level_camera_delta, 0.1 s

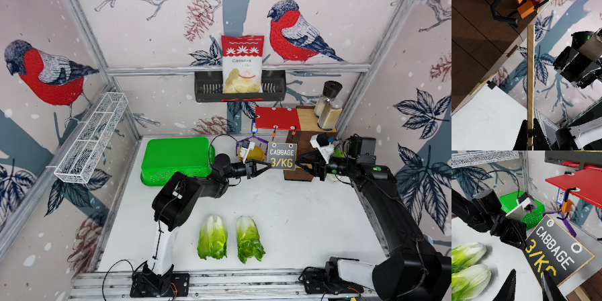R 256 578 455, -82 33 47, 51 7 85, 28. L 159 662 493, 99 -13 6, -5 -69 -72, 5. Camera 884, -1 75 66, 100 1 0

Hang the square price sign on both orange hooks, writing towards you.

R505490515503529500499 L500500500500500500495
